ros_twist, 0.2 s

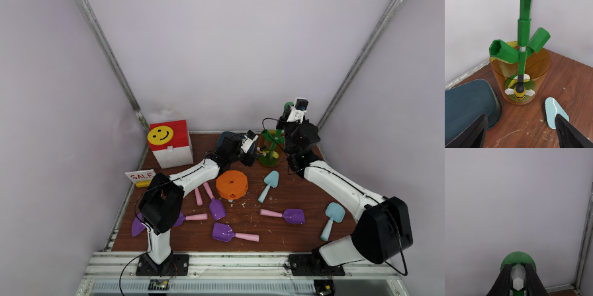R 489 -213 405, 97 -15 19, -16 -99 0, 14. L 433 -78 203, 55 -73 -41, -79 -61 4, 79. Camera -49 63 800, 64 1 -77, 0 -100 -1

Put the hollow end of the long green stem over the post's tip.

right_twist: {linear: {x: 0.000, y: 0.000, z: -0.002}, angular: {x: 0.00, y: 0.02, z: 0.00}}
right_gripper: {position: 0.000}
left_twist: {linear: {x: 0.000, y: 0.000, z: 0.000}, angular: {x: 0.00, y: 0.00, z: 0.00}}
left_gripper: {position: 0.080}
